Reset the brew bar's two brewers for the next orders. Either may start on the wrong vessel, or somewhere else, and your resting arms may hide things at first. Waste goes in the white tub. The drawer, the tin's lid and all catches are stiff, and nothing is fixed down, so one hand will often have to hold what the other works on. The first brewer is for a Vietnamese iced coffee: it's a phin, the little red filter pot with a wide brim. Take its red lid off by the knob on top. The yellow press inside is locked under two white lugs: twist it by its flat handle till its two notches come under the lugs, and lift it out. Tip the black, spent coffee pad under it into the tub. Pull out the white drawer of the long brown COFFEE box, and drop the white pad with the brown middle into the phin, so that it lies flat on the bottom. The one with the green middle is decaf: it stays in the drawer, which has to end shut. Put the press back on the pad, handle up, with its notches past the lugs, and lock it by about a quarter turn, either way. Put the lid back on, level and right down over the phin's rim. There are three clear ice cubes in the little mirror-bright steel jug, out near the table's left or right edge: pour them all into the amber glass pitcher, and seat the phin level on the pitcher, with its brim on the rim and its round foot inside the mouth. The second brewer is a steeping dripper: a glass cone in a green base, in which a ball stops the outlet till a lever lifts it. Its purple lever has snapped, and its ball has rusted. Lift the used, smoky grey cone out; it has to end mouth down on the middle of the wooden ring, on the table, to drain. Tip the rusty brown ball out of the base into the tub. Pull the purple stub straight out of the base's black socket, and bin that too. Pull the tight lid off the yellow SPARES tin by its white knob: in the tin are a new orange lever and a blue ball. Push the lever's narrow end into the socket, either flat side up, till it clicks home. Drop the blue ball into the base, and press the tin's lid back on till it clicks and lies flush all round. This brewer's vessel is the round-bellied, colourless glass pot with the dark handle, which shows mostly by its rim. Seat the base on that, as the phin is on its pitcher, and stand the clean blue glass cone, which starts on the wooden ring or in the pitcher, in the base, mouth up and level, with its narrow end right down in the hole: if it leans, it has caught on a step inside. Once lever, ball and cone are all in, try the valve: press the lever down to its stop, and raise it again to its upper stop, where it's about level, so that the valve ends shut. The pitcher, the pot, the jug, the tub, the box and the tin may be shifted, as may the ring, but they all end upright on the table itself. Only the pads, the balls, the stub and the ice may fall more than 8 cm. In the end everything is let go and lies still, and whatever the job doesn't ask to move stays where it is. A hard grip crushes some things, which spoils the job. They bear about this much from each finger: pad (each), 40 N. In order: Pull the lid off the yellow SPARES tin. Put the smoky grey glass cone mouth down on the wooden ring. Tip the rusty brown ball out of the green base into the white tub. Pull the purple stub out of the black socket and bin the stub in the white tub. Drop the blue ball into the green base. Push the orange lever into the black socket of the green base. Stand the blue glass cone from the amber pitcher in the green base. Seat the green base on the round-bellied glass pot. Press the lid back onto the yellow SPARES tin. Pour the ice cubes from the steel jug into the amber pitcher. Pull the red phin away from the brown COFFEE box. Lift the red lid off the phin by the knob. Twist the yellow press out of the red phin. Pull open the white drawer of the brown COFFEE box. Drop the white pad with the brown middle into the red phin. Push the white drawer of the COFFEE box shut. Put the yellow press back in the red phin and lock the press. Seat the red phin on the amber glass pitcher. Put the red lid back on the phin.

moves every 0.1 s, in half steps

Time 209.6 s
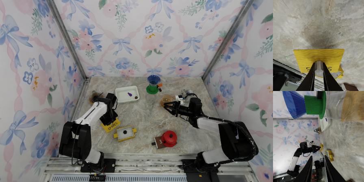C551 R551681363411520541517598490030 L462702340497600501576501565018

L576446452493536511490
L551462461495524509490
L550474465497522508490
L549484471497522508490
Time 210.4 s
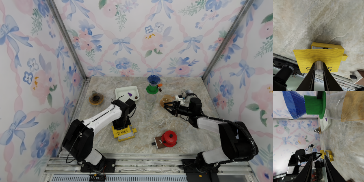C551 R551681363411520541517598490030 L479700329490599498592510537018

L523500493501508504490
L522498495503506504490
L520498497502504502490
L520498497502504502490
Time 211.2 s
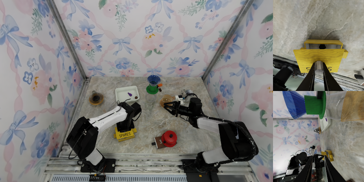C551 R551681363411520541517598490030 L484702327487599497595513528018

L507490505
L507490505
L507490505
L506490503
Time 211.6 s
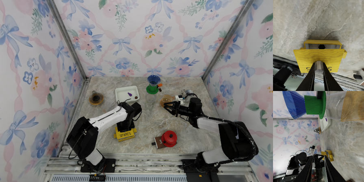C551 R551681363411520541517598490030 L485702327487599498595513529018

L504492501
L500496500
L498498498
L497498496
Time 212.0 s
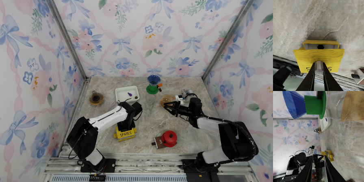C551 R551681363411520541517598490030 L485701328488599499595512530018

L497500496
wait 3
L498508500
L498518500
L496526499500502500490
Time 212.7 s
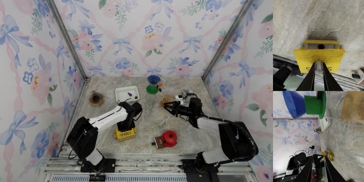C551 R551681363411520541517598490030 L485701327487599499595512530018

L496534499
L494530499
L498520500
L498514502
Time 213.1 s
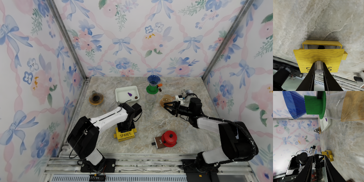C551 R551681363411520541517598490030 L485704327487599499595513530018

L496512501
L496512501
L496512499
L500510500
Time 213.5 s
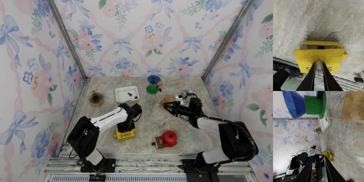C551 R551681363411520541517598490030 L485705327487599499595513530018

L506506501
L511502505
L515500506
L515498506
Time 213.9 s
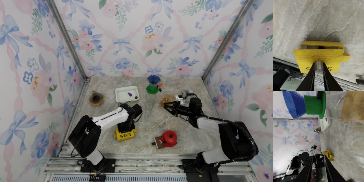C551 R551681363411520541517598490030 L485706327486599497595514529018

L513494506
L511490509505502491490
L509490509506500487490
L507492507508500483490
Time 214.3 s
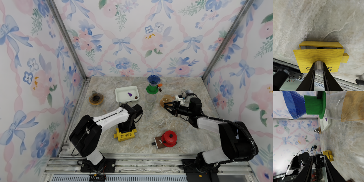C551 R551681363411520541517598490030 L486707327487599499595513528018

L504492501507500479490
L504494499505500479490
L504496501505500479490
L506500501504502481490
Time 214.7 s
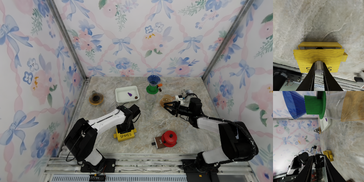C551 R551681363411520541517598490030 L485707327493600502596506529018

L504504501504502483490
L506500501502500486490
L506500499501500490490
L506498499499500492490
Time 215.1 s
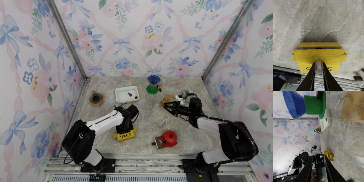C551 R551681363411520541517598490030 L485707327497600502596502528018

L504498499499500494490
L504498499499500494490
L506498499499500494490
L506498499501500494490
L504498499
L504496499
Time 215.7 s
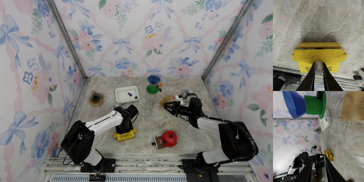C551 R551681363411520541517598490030 L485707327499600503596501528018

L504496499
L504498499
hold
hold
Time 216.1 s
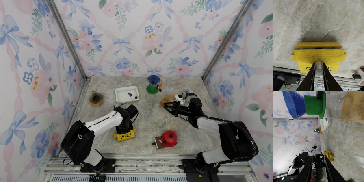C551 R551681363411520541517598490030 L485707327500600502596500528018

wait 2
L499498504
L499496506
L499496506
L499496506
L499496506
L499496506
L499496506
L499496506
L501496504
L501496504
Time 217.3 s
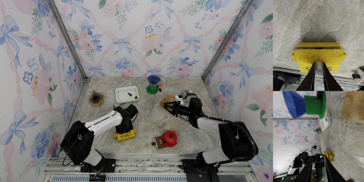C551 R551681363411520541517598490030 L485707327500600503596499528018

L501498504
hold
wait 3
L498506500496500501490
L496512501492500499490
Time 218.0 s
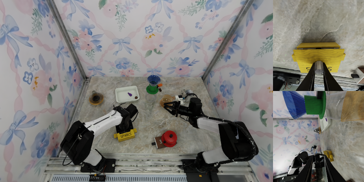C551 R551681363411520541517598490030 L485707328500600503596499528018

L496516499492500499490
L499518494492502499490
L501518492
L499522490
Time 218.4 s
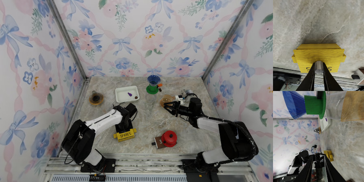C551 R551681363411520541517598490030 L485707328500600501596499529018

L496528486496502503490
L496532482497502504490
L493532481497500504490
L492528483495500505490
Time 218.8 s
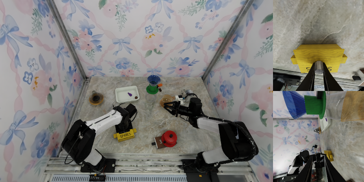C551 R551681363411520541517598490030 L485709328501600502596499529018

L492524485495500505490
L494524485495500505490
L494524485495500505490
L499516490498500502490
L502508498502500500490
L502508498
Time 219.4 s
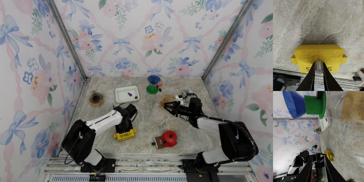C551 R551681363411520541517598490030 L485709328500600502596499529018

L502508498
L502508498
L502508498
L502508498
L502508498
L502508498
L502508498
L502508498
L502508498
L502508498
L502508498
L502508498
L502508498
L502508498
L502508498
L502508498500500500523
L502508498500500498523
L502506498500500500520
L504498499
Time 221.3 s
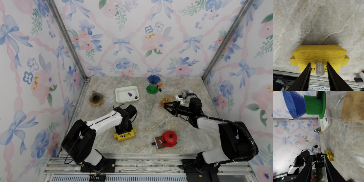C551 R551681363411520541517598490030 L484710328500600502596499528039

L504498499
L504498499
L504476499
L504454499
L502456500500516498508
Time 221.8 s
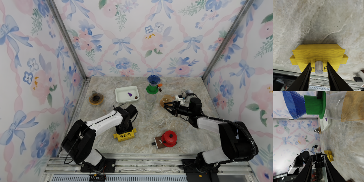C551 R551681363411520541517598490030 L485709328500600503596499528041

L502462502502532498508
L497474496500546500511
L497478496500554500507
L498480498500560498510
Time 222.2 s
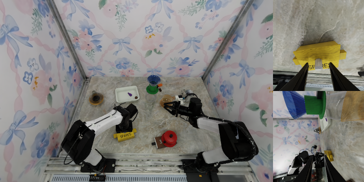C551 R551681363411520541517598490030 L485707328500600502600500510054

L500480500502562498507
L500480500502562498510
L500480500502562498507
L498480500502562498510
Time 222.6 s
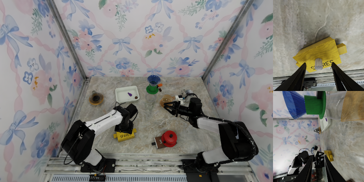C551 R551681363411520541517598490030 L485707328500600502598500481066

L498482500502562498507
L498482500502562498510
L498482500502564498507
L498484500502564498509
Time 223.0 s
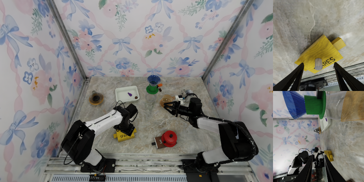C551 R551681363411520541517598490030 L485707328500600502589501454077

L498484500502564498506
L500484500502562498509
L500484500502562498506
L498484500502562498507
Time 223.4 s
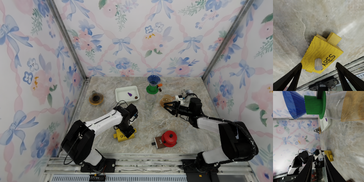C551 R551681363411520541517598490030 L485707328500600501572501431087

L498486500502562498505
L500486498500562498500
L498486498500562498500
L498486498500562498500
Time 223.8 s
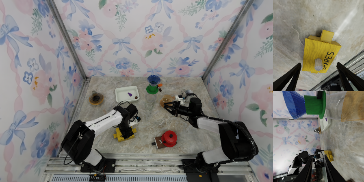C551 R551681363411520541517598490030 L485707328500600501549501413091

L498486498500562498500
L498486498500546498500
L498486498499530496500
L498486498499516496500
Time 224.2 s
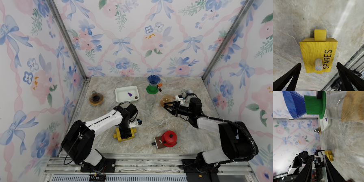C551 R551681363411520541517598490030 L485707327500600501530501405091

L498486498499508496500
L498486498499504496500
L498486498
L498488500
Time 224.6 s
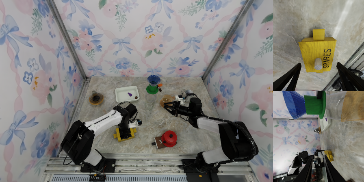C551 R551681363411520541517598490030 L485707327501600501528501404091

L500490500
L502494502
L502496502
L503496504
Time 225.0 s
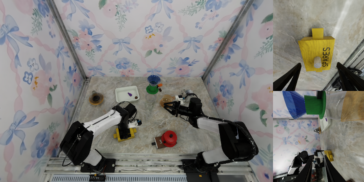C551 R551681363411520541517598490030 L485706327501600500528500404091

L503496506
L503496506
L503496504
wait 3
L502514502
L502524502
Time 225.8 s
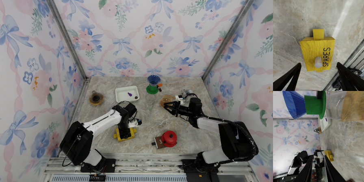C551 R551681363411520541517598490030 L485706327502600501528500404091

L502532502
L502540500
L497542496
L497542496
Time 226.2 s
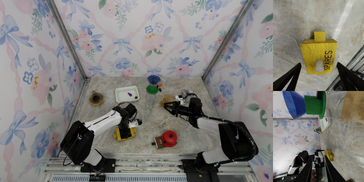C551 R551681363411520541517598490030 L486708328503600502528501404091

L497536496
L497538494
L497538494
L495538493
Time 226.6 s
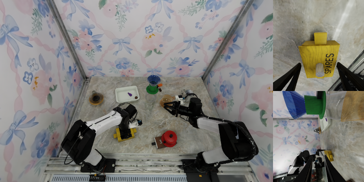C551 R551681363411520541517598490030 L486710328503600503528502404091

L495532493
L495528493
L495524493
L493524491495500505500
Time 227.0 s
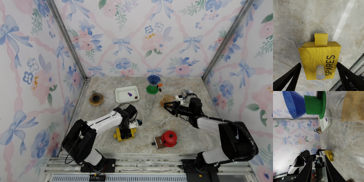C551 R551681363411520541517598490030 L486711329504600503528502404091

L493524491495500505500
L492524489495500505500
L493522491495500505500
L493522491497500504500
L493522491497500504479
L493522491497500504479
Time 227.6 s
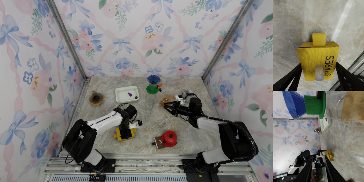C551 R551681363411520541517598490030 L487711328505600501528500404082

L493520495499500504487
L492520499499500506489
L492520499499500506489
L492520497499500506489
L492520497499500506490
L492520499499500506490
L492520499499500506490
L492520499
L492520499499500506490
L492520499499500506490
L492520499499500506490
L492520499499500506490
L492520499499500506490
L492520499499500506490
L492520499499500506490
L492520499499500506490
L492520499499500506490
L492520499499500506514
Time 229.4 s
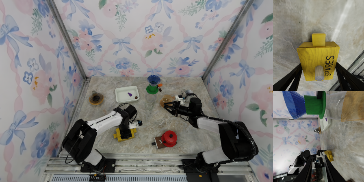C551 R551681363411520541517598490030 L487711328505600501528500404082

L492520499499500506512
L492518499499500506510
L492520497499502506500
L491520495499502506500
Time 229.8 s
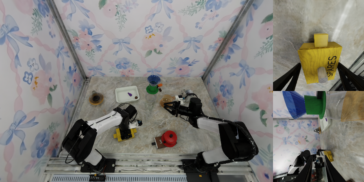C551 R551681363411520541517598490030 L487711328505600501528500404091

L491518495499502506500
L493502495499500506500
L494486497499500506500
L496470497499500506500
L496456497499500506500
L500442500
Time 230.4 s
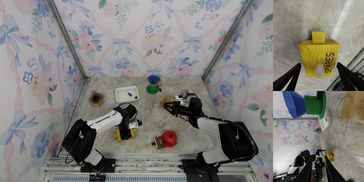C551 R551681363411520541517598490030 L486709327503600500528499404091

L503434504
L500446502502500502460
L498460498502500502460
L497472496504500501460
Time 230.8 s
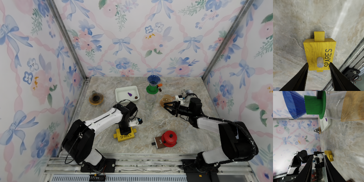C551 R551681363411520541517598490030 L486705328502600498528498404049

L500476498504500501460
L502476502506500499460
L502476502506500499474
L503478504506500499492
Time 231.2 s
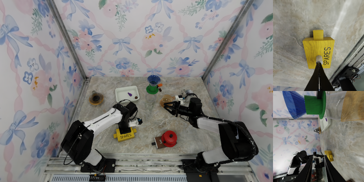C551 R551681363411520541517598490030 L486703327502600499527499404000

L503484504
L500494502
hold
L500508500
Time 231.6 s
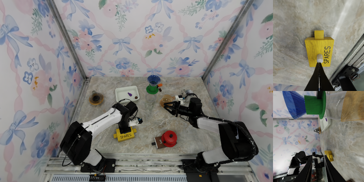C551 R551681363411520541517598490030 L486702328502600501528500404000

L502516502
L500520500
L500526498498500500500
L495530495
L493532491495500505500
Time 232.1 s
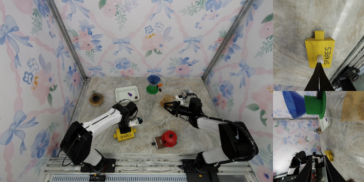C551 R551681363411520541517598490030 L486703328502600501528501404000

L492532489493500505500
L492530489493500505500
L493530491493500505500
L493526491495500505500
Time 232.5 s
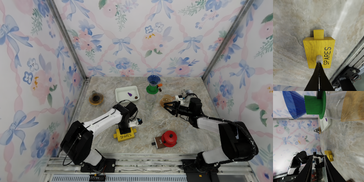C551 R551681363411520541517598490030 L486704327501600500528500404000

L495524493
L495524493
L499506496496500501515
L502488500498500500515
L504470501500500498527
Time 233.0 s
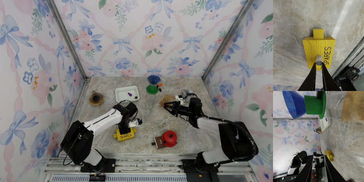C551 R551681363411520541517598490030 L485704327500600500528500404017

L507454505501500496516
L507464505503500496509
L502476500
L499488496
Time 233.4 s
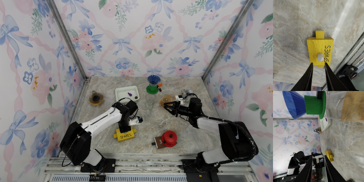C551 R551681363411520541517598490030 L486700328501600501528501404029

L499492496
L502492498
L502492500
L502494500
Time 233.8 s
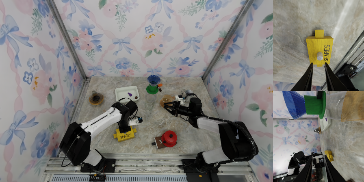C551 R551681363411520541517598490030 L486699328501600501528501404029

L504494501
L504496501
L504498501
hold
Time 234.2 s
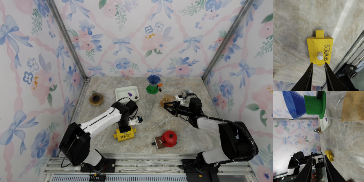C551 R551681363411520541517598490030 L486699328502600502528501404029

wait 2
R530504496513502490510
R560508494526506481510
R556506493524504481506
R561508486529502476508
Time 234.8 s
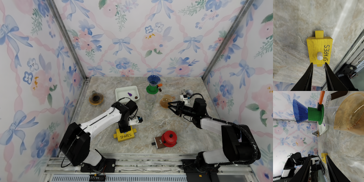C551 R559682365415522548524597499041 L486699328502600501528501404029

R562514482533500474508
R548514480525498479505
R556518481527498476508
R560520482533498474507
